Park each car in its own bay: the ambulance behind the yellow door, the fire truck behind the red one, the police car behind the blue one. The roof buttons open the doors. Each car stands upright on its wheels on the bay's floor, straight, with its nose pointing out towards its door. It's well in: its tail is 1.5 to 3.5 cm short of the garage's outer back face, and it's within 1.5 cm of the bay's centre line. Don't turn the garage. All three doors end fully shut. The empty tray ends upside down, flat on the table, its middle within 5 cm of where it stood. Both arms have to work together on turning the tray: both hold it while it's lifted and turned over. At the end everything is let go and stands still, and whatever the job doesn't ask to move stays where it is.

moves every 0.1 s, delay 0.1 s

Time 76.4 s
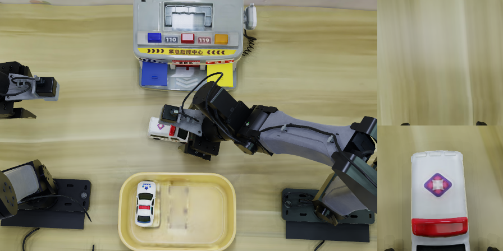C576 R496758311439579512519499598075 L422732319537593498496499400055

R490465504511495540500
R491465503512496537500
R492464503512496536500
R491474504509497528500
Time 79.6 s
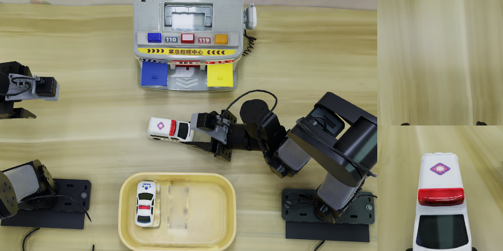C576 R499759311411543516518499598042 L422732319537593498496499400055

R504502497497500497490
R507503494494500494490
R511498501494508491490
R513492508494517489490
R514489515496524489490
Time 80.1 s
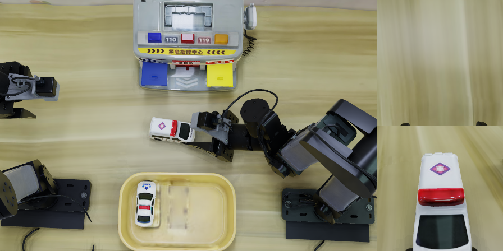C576 R500757311413546518521501598042 L422732319537593498496499400055

R514491517497528488490
R515495518497531489490
R516495519497533490490
R516491521499534492490
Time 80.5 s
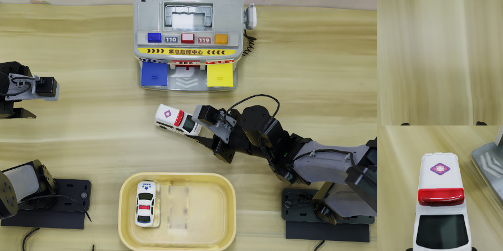C576 R503753313422552535541501591042 L422732319537593498496499400055

R515487521500535495490
R516486519501536496490
R518486518502537497490
R519486516502537498490
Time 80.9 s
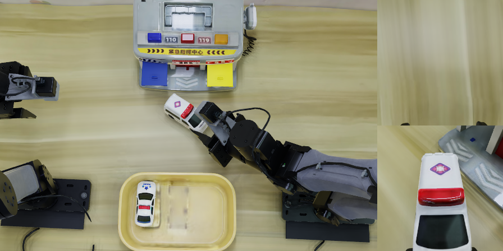C576 R506752314438558553565500576042 L422732319537593498496499400055

R521486515503537499490
R522486512504537500490
R523486510505537500490
R523488507505537499490
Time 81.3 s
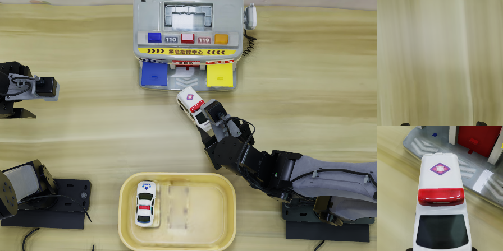C576 R510750315456559568584500555042 L422732319537593498496499400055

R525491506505536498490
R526492504506535498490
R527492503507534498490
R523491504508526497490
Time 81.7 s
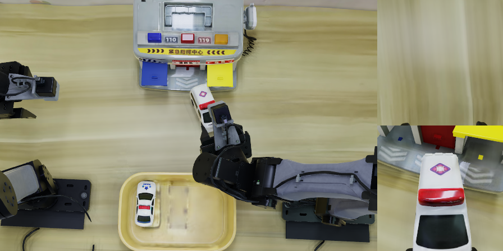C576 R513750314477560577596502528042 L422732319537593498496499400055

R519490504509523496490
R516490503509522496490
R509490502509517495490
R506489503509512495490
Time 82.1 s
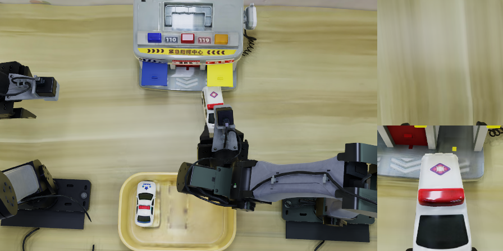C576 R514751314493560580600503507042 L422732319537593498496499400055

R508488504509508493490
R508488504509505493490
R507487504509502493490
R507486504509501492490
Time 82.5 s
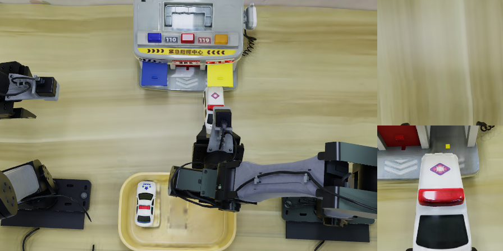C576 R514752313499559581600505498042 L422732319537593498496499400055

R507486504509501492490
R507486504509500492490
R506486504509500492490
R506488505508500493490
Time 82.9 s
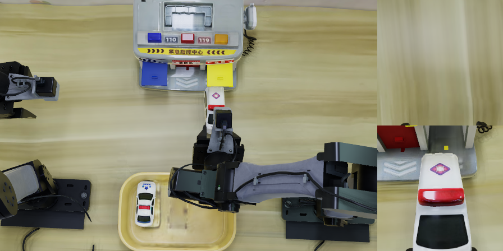C576 R514751313499558582600504498042 L422732319537593498496499400055

R506491504506501494490
R507494503504500495490
R505497502502500496490
R503499501
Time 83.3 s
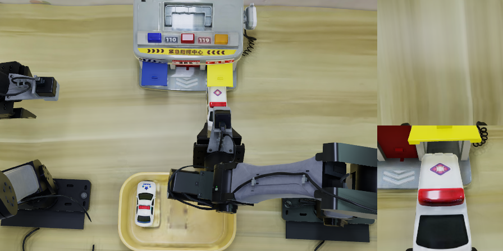C576 R515749314502553584600499498042 L422732319537593498496499400055

hold
hold
hold
hold
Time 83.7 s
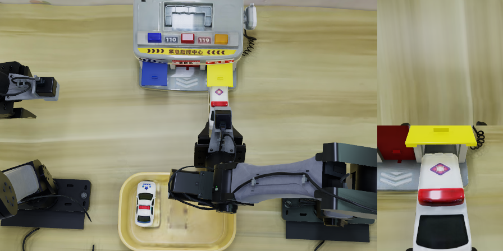C576 R516748314503553585600498498042 L422732319537593498496499400055

R497501504501500501490
R494501508502500502490
R494503516504500502490
R494506522506501502490
R498507520505502502490
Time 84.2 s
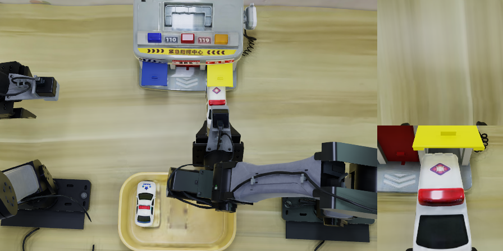C576 R515748316503551586600497498042 L422732319537593498496499400055

R501508517504502501490
R501506515503501501490
R503506515
R504506513
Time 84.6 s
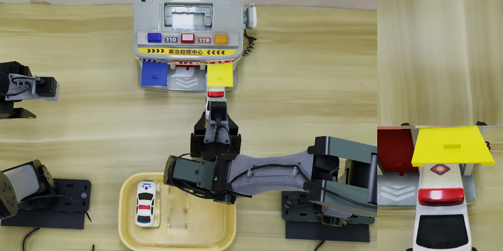C576 R514749321504548587600497497042 L422732319537593498496499400055

R503506510
R502505509
R502505508
R503506508
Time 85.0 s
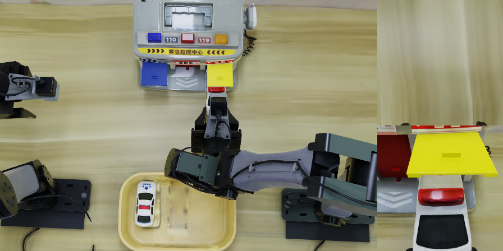C576 R515750323504547588600497497042 L422732319537593498496499400055

R503506508
R503506508500501501490
R502506507
R502507507
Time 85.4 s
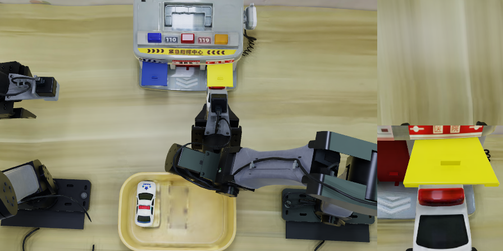C576 R515750325505547588600496497042 L422732319537593498496499400055

R502506507
R503506508
R503507506
R503507505
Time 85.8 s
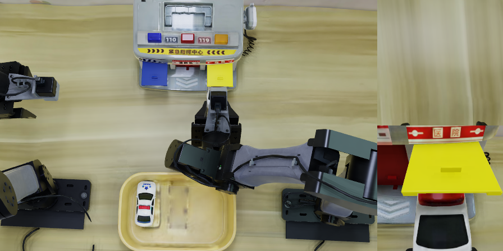C576 R515750327505546589600495496042 L422732319537593498496499400055

R502507504
R502507503
R502507502
R502507502
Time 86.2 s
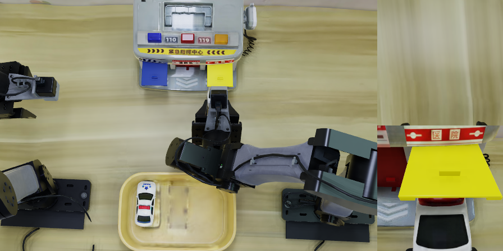C576 R515750327506546589600495496042 L422732319537593498496499400055

R502507502
R501506501
R499504500
R498503500
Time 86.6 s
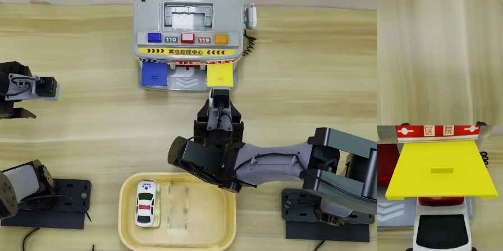C576 R516751328506546588600496496042 L422732319537593498496499400055

R499502500
hold
hold
hold
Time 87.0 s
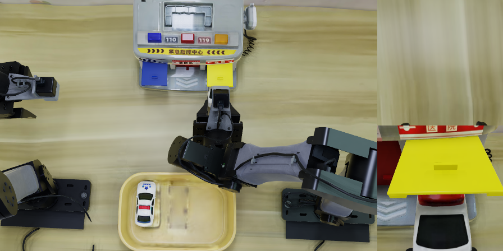C576 R516751328504547588600498496042 L422732319537593498496499400055

hold
R500500501
R500500502
R499500504501500500490
R498499506
R498499507
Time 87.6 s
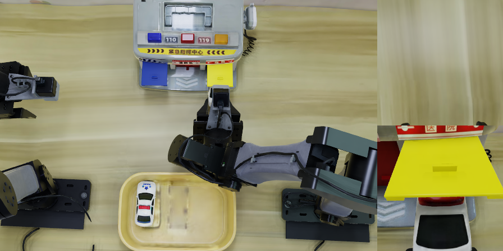C576 R516752329505547588600497496042 L422732319537593498496499400055

R498499508501499501490
R497499510502499502490
R496499512
R495499514
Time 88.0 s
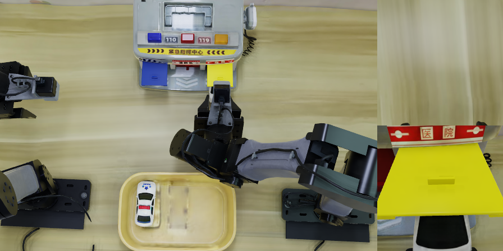C576 R516752331505546589600497496042 L422732319537593498496499400055

R494499515502499502490
R495499515502499502490
R495500514502498502490
R495499514502498502490
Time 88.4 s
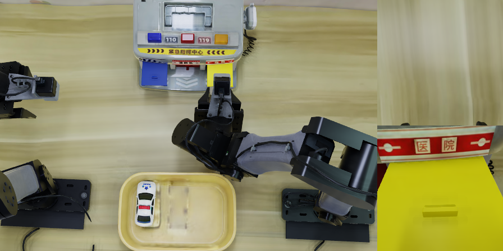C576 R517753336506545589600497495042 L422732319537593498496499400055

R494499514503498502490
R493498515503498502490
R493498515503498503490
R494498515502498503490
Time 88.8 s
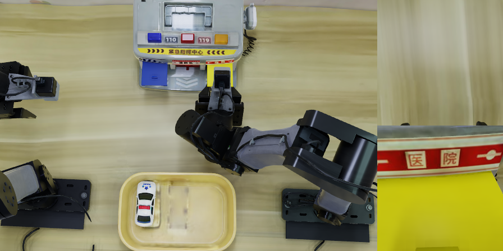C576 R517754340506544590600496495042 L422732319537593498496499400055

R494498513502499503490
R493498510502498503490
R493498509502498503490
R493498509501499503490
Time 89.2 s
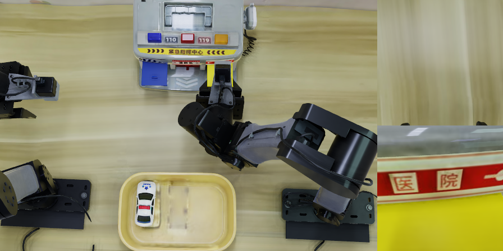C576 R518754344507543590600496495042 L422732319537593498496499400055

R495499510501499503490
R495500509
R495501508
R494501505
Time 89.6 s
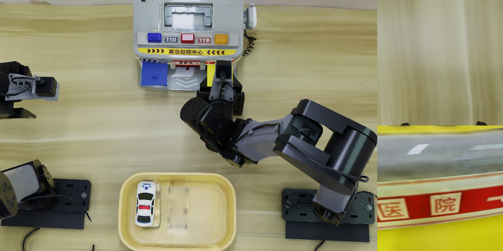C576 R518755346507542591600497494042 L422732319537593498496499400055

R494501502
R494500501
R494501501
R494501501
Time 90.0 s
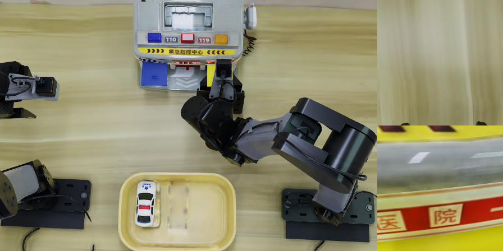C576 R518755347507541591600497494042 L422732319537593498496499400055

R494501501
R495500500
R496500500
R496500500
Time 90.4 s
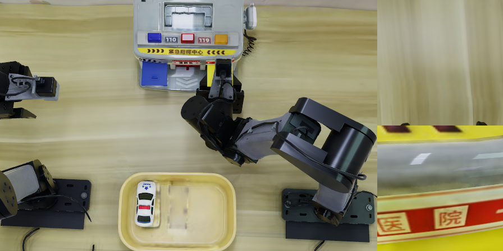C576 R517755347506541591600498495042 L422732319537593498496499400055

R497500500
R497500500
hold
hold
hold
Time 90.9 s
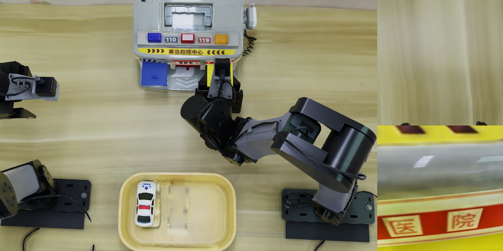C576 R516755347504542591600499496042 L422732319537593498496499400055

hold
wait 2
R501500500500501499529
R501500500500501499529
R501500500500501499525
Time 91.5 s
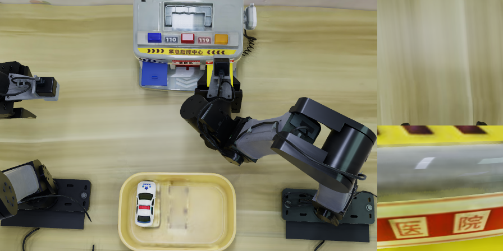C576 R516755347504542591600498496057 L422732319537593498496499400055

hold
R500497501
R500497501
R502498493502501501500
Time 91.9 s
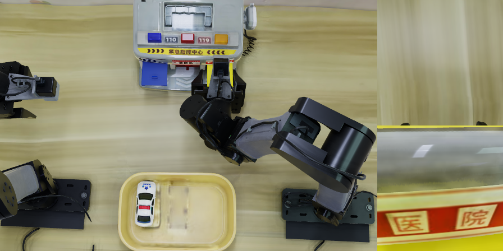C576 R516755347505543590600497496069 L422732319537593498496499400055

R503498486503502501500
R503499479503500500500
R504500474503499499500
R508501481
R509498490
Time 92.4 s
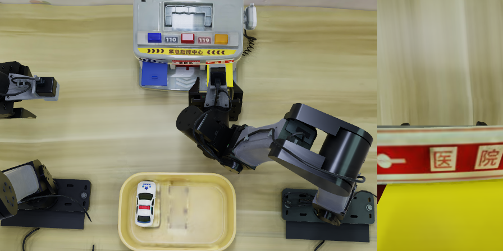C576 R514756342502542591600497499069 L422732319537593498496499400055

R509495496502502500460
R509495496502502500460
R509496496502502500464
R509496496502502500484
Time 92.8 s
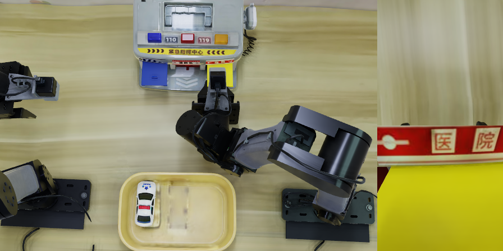C576 R515756341503541591600497499026 L422732319537593498496499400055

R506495497502501500492
R502494498
R500496500
hold
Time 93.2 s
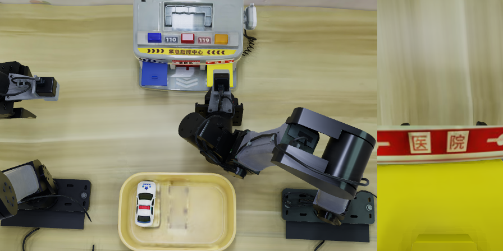C576 R517755340504540592600497497015 L422732319537593498496499400055

R498499504501499501500
R495497507502498502500
R495496515505498503500
R495497521506498503500
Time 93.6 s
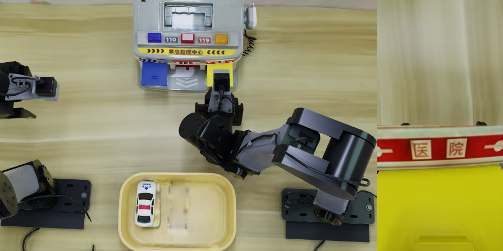C576 R516754341503539592600498498015 L422732319537593498496499400055

R497501519505499501500
R498504518505498500500
R497503517505498500500
R498504517505498499500
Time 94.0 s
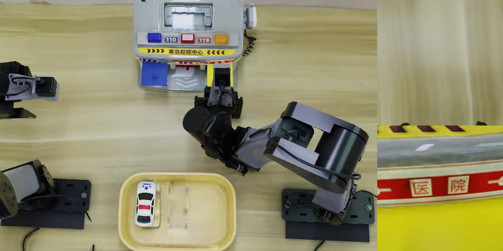C576 R516753345503533594600500497015 L422732319537593498496499400055

R498504516504498499500
R497504514504498499500
R498504514503498500500
R498505514503498500500
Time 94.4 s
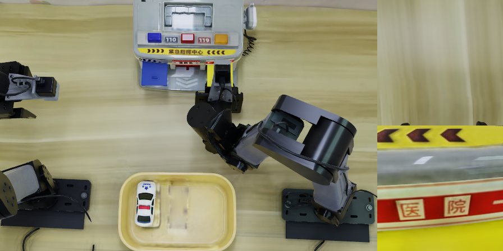C576 R517753348504528596600498496015 L422732319537593498496499400055

R498506513
R498508511501498499500
R497507509
R496506508
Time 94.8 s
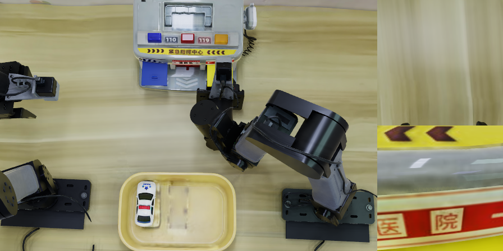C576 R518754351506526596600498495015 L422732319537593498496499400055

R495506507500497500500
R495506506500497500500
R495507506499497500500
R495506506499497500500
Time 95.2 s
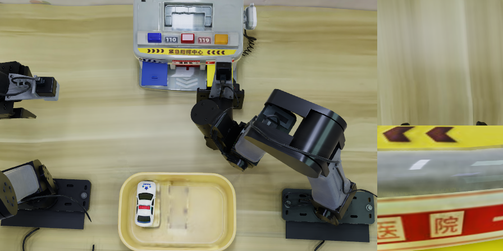C576 R518754351505526597600497495015 L422732319537593498496499400055

R495505505
R495502504
R495499503
R497498502
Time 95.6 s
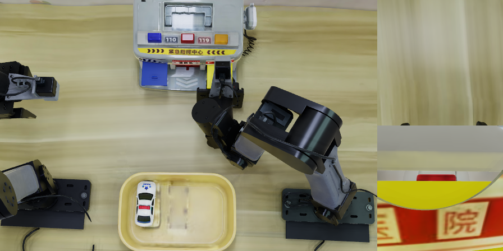C576 R517756352504527596600496497015 L422732319537593498496499400055

R499499501
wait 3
R505504492497502498500
R510509483494504496500
R512507469491504495492 L503501496501504501500
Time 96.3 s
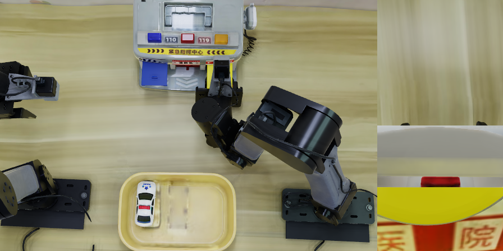C576 R517756352503527596600497497015 L422732319537593498496499400055

R514502457489504494492 L506501492501507502500
R514502462491503494500 L505502492501506502500
R519501463491504494496 L513504484501512503500
R522502463491504493500 L519507477500517503500
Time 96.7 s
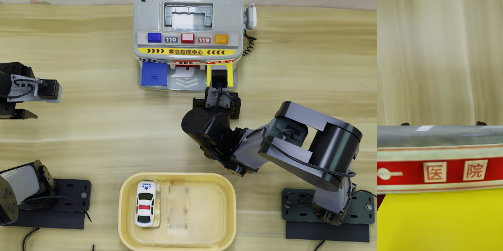C576 R515755344503534594600498498002 L424731318536593499492502400055

R520496459491504494500 L525508471501522505500
R519490459491504495500 L524507469502523506500
R520488462491505493500 L523508469501522506500
R520485464491505493500 L522508470500520507500
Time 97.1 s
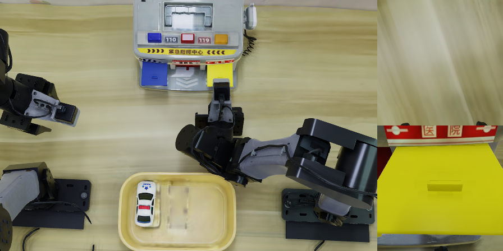C576 R516753333503544590600497499000 L433731311533594496469507405055

R518475468492503491500 L521509470500518507500
R518467472492501490500 L521509472500516508500
R518472480494500491500 L511508481500509507500
R514470488495500494500 L508508487501506506500
